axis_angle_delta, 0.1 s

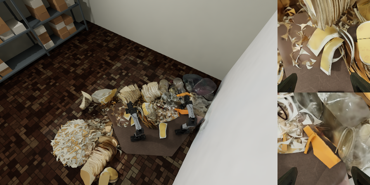R 292 -368 219, 32 -9 -94, 36 -91 21, 92. L 274 360 321, 48 1 -88, 1 -100 -1, 92. Camera -552 382 1973, 55 -8 -83, -15 -99 0

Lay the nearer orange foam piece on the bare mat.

right position: -0.8 -1.6 -6.1; rotation: -0.56 0.37 0.74 24.9
